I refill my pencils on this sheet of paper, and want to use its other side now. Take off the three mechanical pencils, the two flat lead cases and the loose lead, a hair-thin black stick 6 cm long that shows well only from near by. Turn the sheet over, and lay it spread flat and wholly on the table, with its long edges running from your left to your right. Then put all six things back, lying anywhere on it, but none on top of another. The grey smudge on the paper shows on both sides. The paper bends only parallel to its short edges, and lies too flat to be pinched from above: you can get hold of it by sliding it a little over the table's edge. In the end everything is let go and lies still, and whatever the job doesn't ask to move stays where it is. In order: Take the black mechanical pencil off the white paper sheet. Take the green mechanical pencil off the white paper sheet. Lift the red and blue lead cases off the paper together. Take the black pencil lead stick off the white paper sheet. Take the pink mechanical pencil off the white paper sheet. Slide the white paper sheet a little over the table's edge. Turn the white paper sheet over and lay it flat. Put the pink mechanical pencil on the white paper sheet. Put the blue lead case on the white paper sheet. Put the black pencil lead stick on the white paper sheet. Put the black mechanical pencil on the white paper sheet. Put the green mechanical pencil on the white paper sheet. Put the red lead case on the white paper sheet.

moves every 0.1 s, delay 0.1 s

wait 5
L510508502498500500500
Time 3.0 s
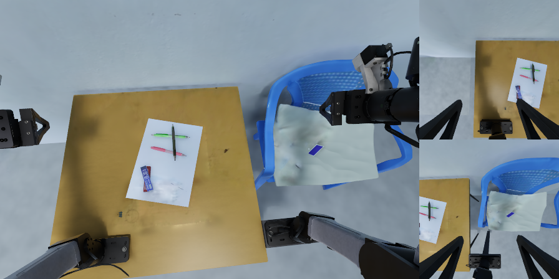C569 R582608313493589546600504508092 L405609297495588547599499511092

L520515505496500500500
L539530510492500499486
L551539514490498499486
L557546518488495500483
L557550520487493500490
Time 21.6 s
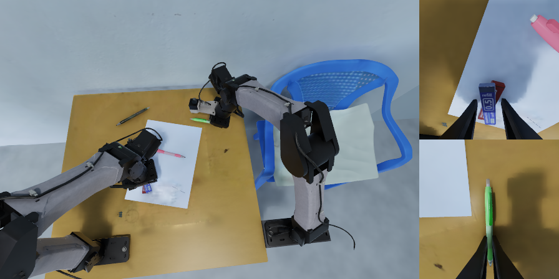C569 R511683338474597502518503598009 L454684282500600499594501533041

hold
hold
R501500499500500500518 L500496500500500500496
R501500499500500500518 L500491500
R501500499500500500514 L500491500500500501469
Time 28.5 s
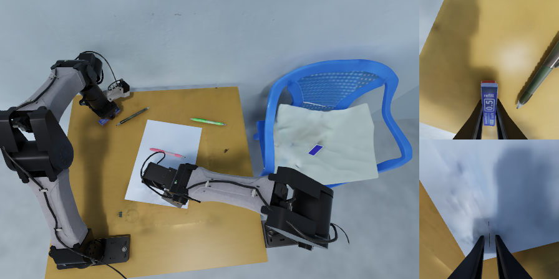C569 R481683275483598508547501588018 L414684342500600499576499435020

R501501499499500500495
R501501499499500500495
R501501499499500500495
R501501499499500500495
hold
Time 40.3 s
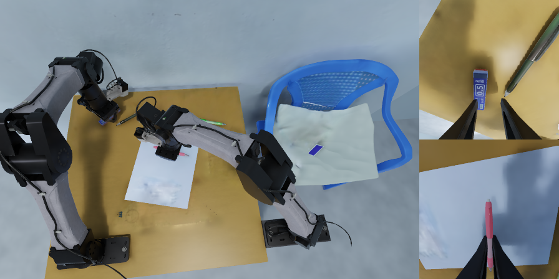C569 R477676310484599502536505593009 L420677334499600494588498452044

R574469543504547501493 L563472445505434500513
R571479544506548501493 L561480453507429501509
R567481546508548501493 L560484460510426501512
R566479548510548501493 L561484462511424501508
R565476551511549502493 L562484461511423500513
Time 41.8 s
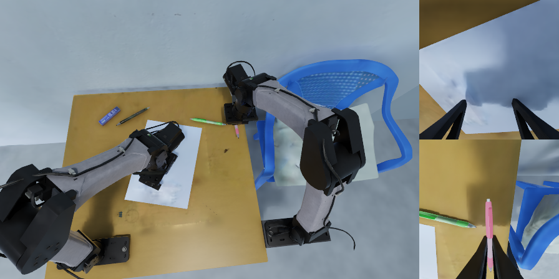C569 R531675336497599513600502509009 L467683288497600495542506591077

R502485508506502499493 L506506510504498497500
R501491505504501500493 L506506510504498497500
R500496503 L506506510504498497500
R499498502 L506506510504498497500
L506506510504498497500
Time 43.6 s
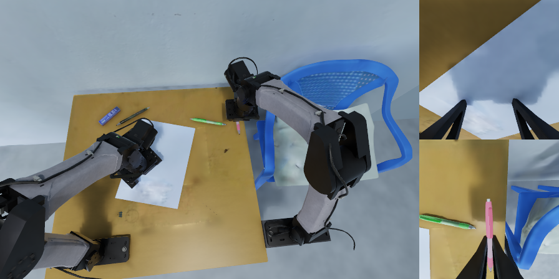C569 R532672338498598518600501507009 L451684290502600500573499568078

L454502494498532507500
L455503495498532507500
L456503496498533508500
L459503496499531507500
L466503495499525508500
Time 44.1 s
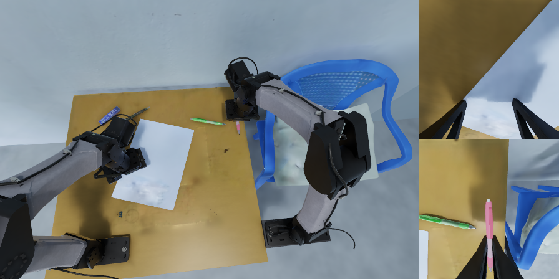C569 R532672338498598518600501507009 L439684291502600500591498541078

L469503495499522508500
L471502496499519508500
L471502495498517508500
L472503494498515508500
L474503494498513508500
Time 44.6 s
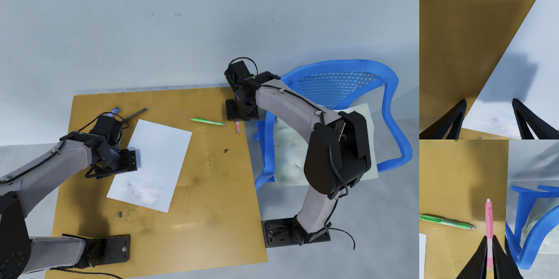C569 R532672338498598518600501507009 L433684292502600501598498521078

L475503494498512506500
L475504494498511504500
L476504494498511502500
L480504494498509503500
L486502494498507503500
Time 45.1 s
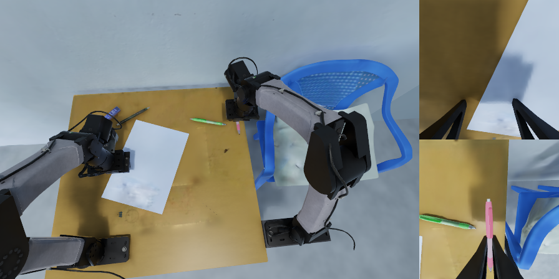C569 R532672338498598518600501507009 L428684292503600500599497510078

L491504494498505503500
L491504495498503503500
L500500500500500500500
hold
hold
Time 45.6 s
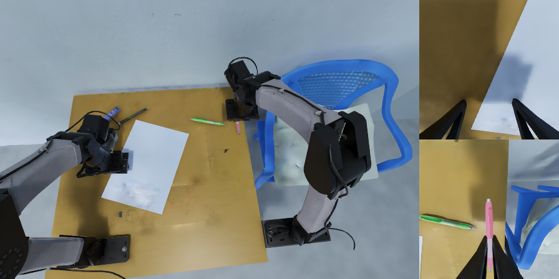C569 R532672338498598518600501507009 L427684291503600500600497508078

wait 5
R495499487 L499496500
R490498475 L499491500
R482498453 L503482508500499500482
R477500437 L507473517500499500482
R476504429498503498493 L514474533500496501466
R478506430498505498493 L519481543501493501475
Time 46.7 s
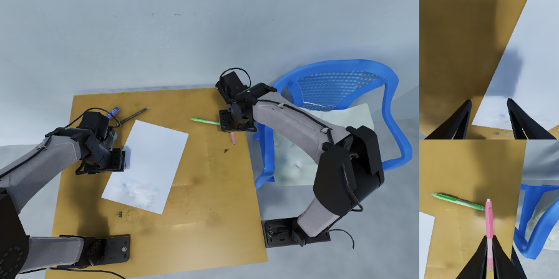C569 R521667318494598519599504514009 L429680298503600499599497510043

R487522444499507497493 L523489544499491502464
R494538458499509496493 L522492543499489502476
R503542478500509496493 L517496537500490503481
R506538493501508496493 L512500529501491503493
R507533502502507496493 L505503515501494502500
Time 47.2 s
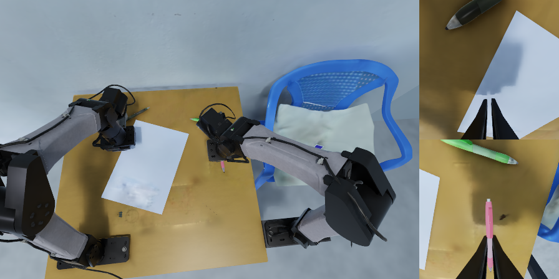C569 R516674304493598517599505512009 L437682311502600497598499519004

R508534502501506496493 L502503509501496502500
R510531499499505494493 L501500508503498501500
R512527497498504493493 L501500509503499501500
R511521498499504494493 L501500509504500501500
R512520497499504494493 L501501509504500501500
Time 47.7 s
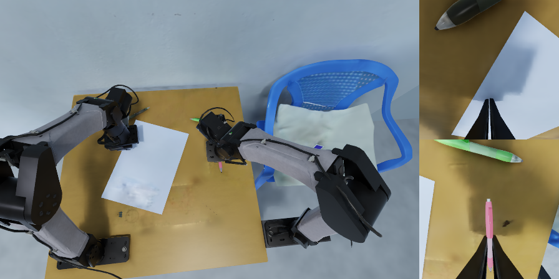C569 R515678306492598520599506511009 L437684311501600495598500522004

R513520496498504493493 L501501509504500501500
R514520495498504493493 L501502509504500501500
R513517496498503493493 L501502509504500501500
R509510497499502496493 L501502509504500501500
R504504500 L501502509504501501500
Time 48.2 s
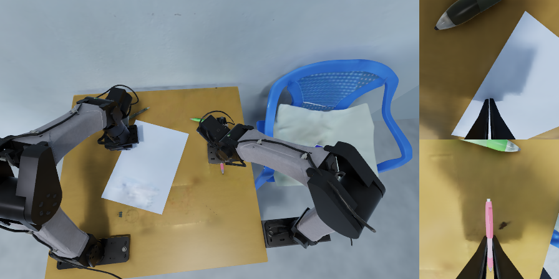C569 R518682305497598519600501508009 L437684311501600495597500522004

L501502509504501501500
L501502508503501501500
L501501508503500501500
L501501507
L501501507
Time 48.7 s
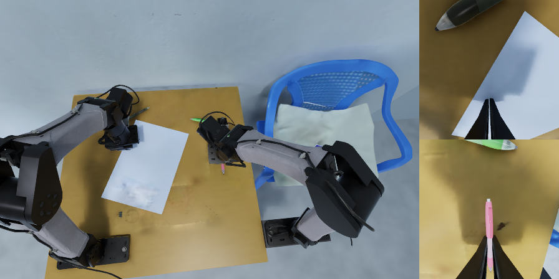C569 R518682305498598519600501507009 L437684311500600495598501522004

L501501507
L501501507
R500500499499500500517 L500501504
R500500499499500500517 L500502502
R499485499499500500513 L500502502
R498469499 L500502502
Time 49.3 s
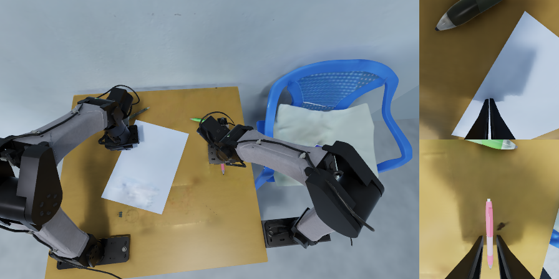C569 R518682305498598519600501507024 L437684311500600496598501522004

R480462507499499502500 L500502502
R464458513498498504500 L500502502
R450470516496498505490 L500502502
R446490511492497503490 L500502502
R447503506489497502490 L500502502
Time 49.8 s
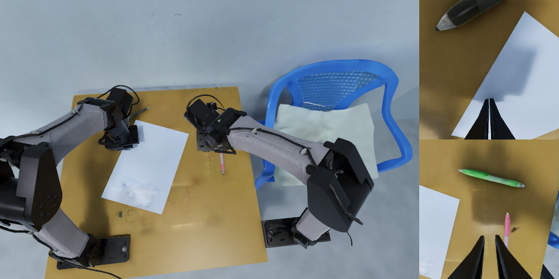C569 R503671314492597522599506509015 L437684311500600496598501522004

R446504505488497503495 L500502502
R446501506489497505495 L500501502
R446501506490497506500 L500502502
R464511499491497504500 L500502502
R479520493492498501500 L500502502
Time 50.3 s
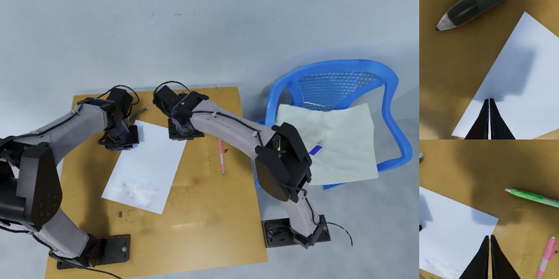C569 R481675322486598516599512512005 L437684311500600496598501522004

R494521487492499499500 L500502502
R495515490494499501500 L500501502
R494509492496499502500 L500502502
R495508492497499502500 L500502502
R495508493497499502500 L500501502
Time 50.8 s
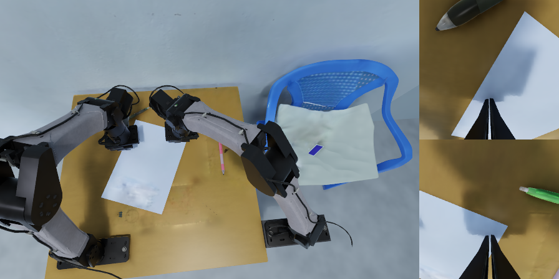C569 R482681320489599512599510511005 L437684311500600496598501522004

R494509493497499502500 L500502502
R493507494497499503500 L500502502
R493507494497499502500 L500502502
R494507493497499502500 L500502502
R494505493497499502500 L500502502
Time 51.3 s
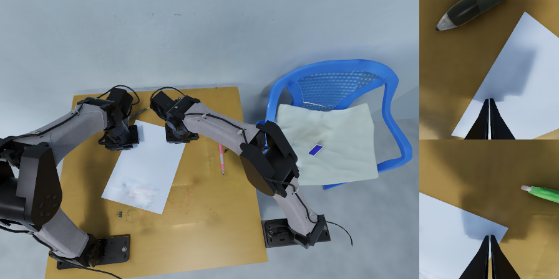C569 R482683320489599512599510511005 L437684311500600496598501522004

R494504494497499502500 L500501502
R494503494497499502500 L500502502
R494503494497499502500 L500502502
R494503494497499502500 L500502502
R495503494497499502500 L500501502
R496503495 L500501502
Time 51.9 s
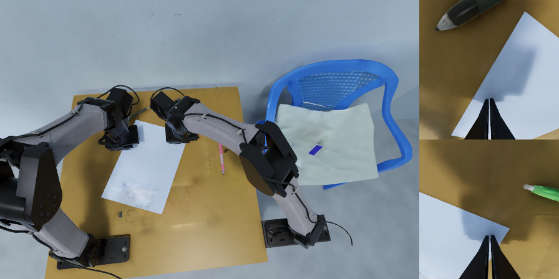C569 R481683320488599511599511511005 L437684311500600496598501522004

R496503496 L500502502
R497503497 L500502502
R498503497 L500502502
R498503497 L500502502
R498503497 L500501502
R498503497 L500500502
R498503497
R498503497
R498503497
R499503497
R499503497
R499503497
R499503497
R499503497
R500503491
R502504484
R502506469
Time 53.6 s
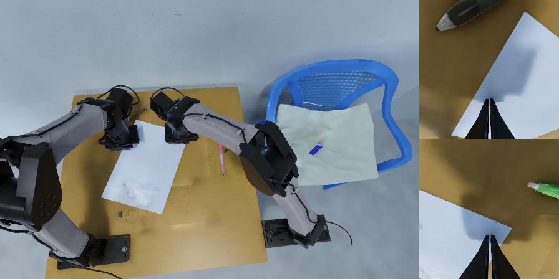C569 R481683320486599510599513511005 L437684311500600496597501522004

R502506455
R502507456498499498500
R502508450496499496500
R504509452496500495500
R509509460496501495500
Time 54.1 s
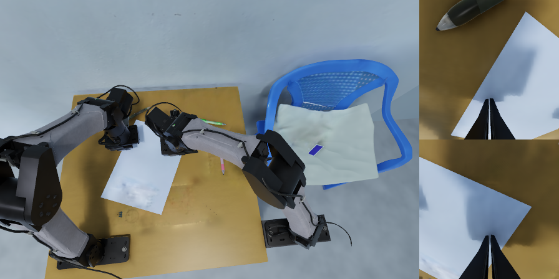C569 R476683308481597514598517513005 L437684311500600496597501522003

R506510454495500494500
R504510450495500493500
R506511457495501493500
R503511454495501493500
R501512455496501493500
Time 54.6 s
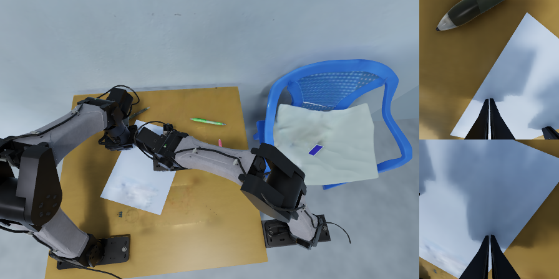C569 R471683296480597514597518513005 L437684311500600496597501522003

R503512461495501493500
R496512457495500493500
R493512460495500492500
R496513469496501492500
R497514474497501492500
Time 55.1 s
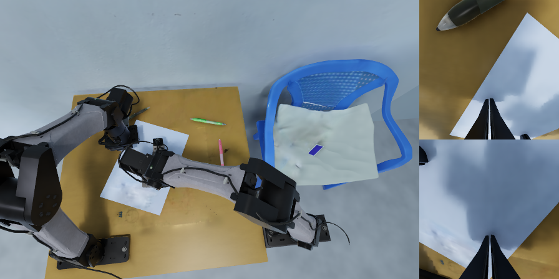C569 R462683282479597512597520514005 L437684311500600496597501522003

R500514479497502491500
R500515482497502491500
R499515481498501492500
R500516481498500493500
R500516482498499494500
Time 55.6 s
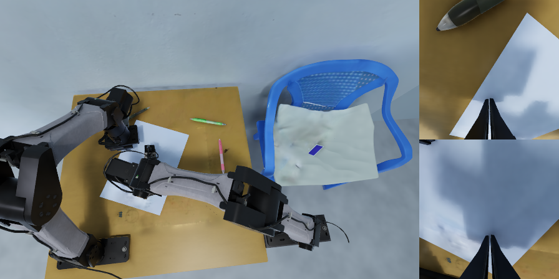C569 R458683279482598512598517511005 L437684311500600496597501522003

R501516484497499494500
R501517485497499494500
R500517485497499494500
R500517485498499494500
R501517486498499495500
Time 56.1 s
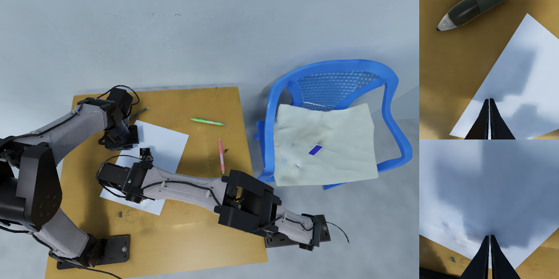C569 R455683276483598512598516511005 L437684311500600496597501522003

R503517488498499495500
R506518490498499495500
R506518491498498495500
R507518491498498495500
R500500500500500500500
hold
R500500500
R501499499
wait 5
R502495500
R503491500
R512480504
R522469510
R540468524499500498500
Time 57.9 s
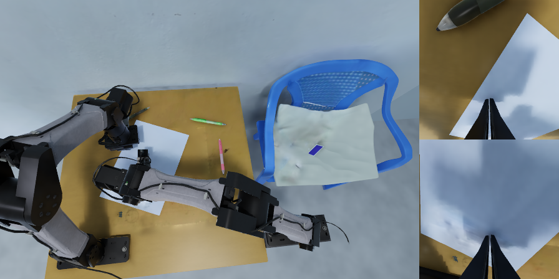C569 R455683275483598511598516511005 L437684311500600496597501522003

R556467539499501497500
R559467560500501496500
R556467571501501497500
R543471573501499497500
R537476569500497495500
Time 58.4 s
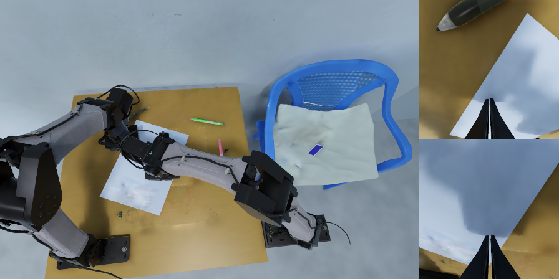C569 R473680294488599505599512503005 L437684311500600496597501522003

R527477568500495494500
R521485568500495493500
R524502548498495491500
R527512529497495490500
R525510510498495491500
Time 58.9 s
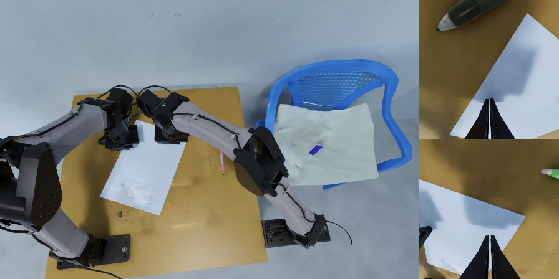C569 R477681318491600503600509503005 L437684311500600496597501522003

R517503505500496494500
R513497505501497497500
R512498506502497497500
R512500506502498497500
R511500507502498497500
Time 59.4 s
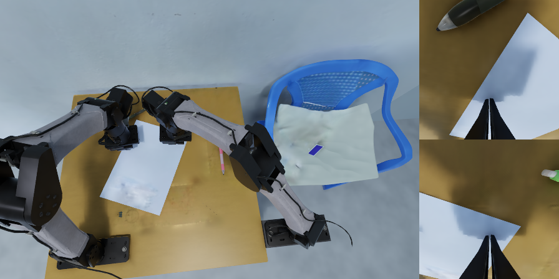C569 R478683318492600502600508505005 L437684311500600496597501522003

R512501506502498497500
R512502506502498497500
R513502506502498497500
R513502506502498497500
R513502506502498497500
R513502506502498496500
R513502506501498496500
